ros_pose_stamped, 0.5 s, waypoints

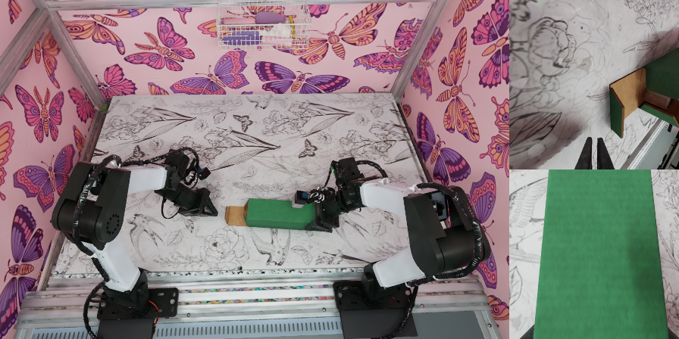R 221 -161 30, 8 59 -81, 99 -11 2, 67. L 247 119 23, -12 -65 -75, -17 -73 66, 5. Camera -156 9 877, 54 -2 -84, -4 -100 0
right_pose: {position: {x: 0.2211, y: -0.1611, z: 0.0299}, orientation: {x: -0.705, y: -0.638, z: -0.236, w: 0.202}}
right_gripper: {position: 0.0670}
left_pose: {position: {x: 0.2469, y: 0.1194, z: 0.0231}, orientation: {x: 0.930, y: -0.102, z: -0.024, w: 0.351}}
left_gripper: {position: 0.0046}

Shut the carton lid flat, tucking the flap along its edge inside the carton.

right_pose: {position: {x: 0.2212, y: -0.1610, z: 0.0299}, orientation: {x: -0.706, y: -0.637, z: -0.237, w: 0.201}}
right_gripper: {position: 0.0626}
left_pose: {position: {x: 0.2517, y: 0.1070, z: 0.0223}, orientation: {x: 0.923, y: -0.049, z: -0.011, w: 0.382}}
